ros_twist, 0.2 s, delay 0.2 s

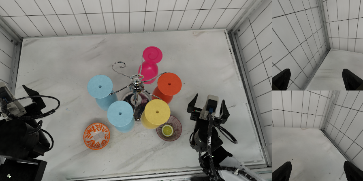R 319 -280 167, 89 -44 -12, -40 -88 24, 91. L 329 365 325, 80 59 -13, 54 -80 -27, 92. Camera 162 26 802, 32 -5 -95, -8 -100 2

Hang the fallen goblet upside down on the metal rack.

right_twist: {linear: {x: 0.001, y: 0.002, z: 0.000}, angular: {x: 0.00, y: 0.00, z: 0.00}}
right_gripper: {position: 0.092}
left_twist: {linear: {x: 0.000, y: 0.000, z: 0.000}, angular: {x: 0.00, y: 0.00, z: 0.00}}
left_gripper: {position: 0.092}
